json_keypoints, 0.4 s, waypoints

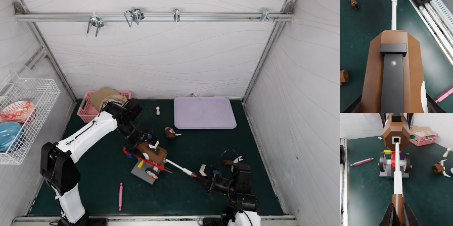R 159 -175 155, 45 83 -32, 89 -46 5, 16. L 264 34 195, -22 -52 -82, -89 46 -5, 68. Camera -125 -61 900, 65 -1 -76, -1 -100 0
{"right": {"points": [105.4, -274.9, 193.7, 143.5, -166.7, 154.1, 175.2, -183.1, 155.8]}, "left": {"points": [291.1, 96.9, 293.5, 225.3, 54.5, 192.5, 303.3, 14.1, 196.9]}}

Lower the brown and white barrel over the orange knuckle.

{"right": {"points": [97.5, -270.0, 185.9, 142.5, -166.2, 144.6, 160.2, -175.5, 145.3]}, "left": {"points": [291.6, 101.0, 283.3, 243.4, 48.8, 183.8, 285.2, 27.7, 185.7]}}
